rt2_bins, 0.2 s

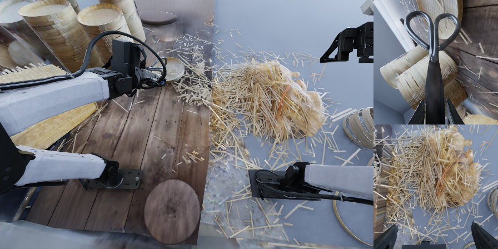R 274 -359 321, 50 -2 -86, -1 -100 1, 92. L 390 254 184, 84 21 -51, -55 32 -77, 25. Camera -68 20 573, 48 5 -88, 5 -100 -3

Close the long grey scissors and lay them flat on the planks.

0 128 128 128 128 128 128 0 119 129 138 118 113 138 255
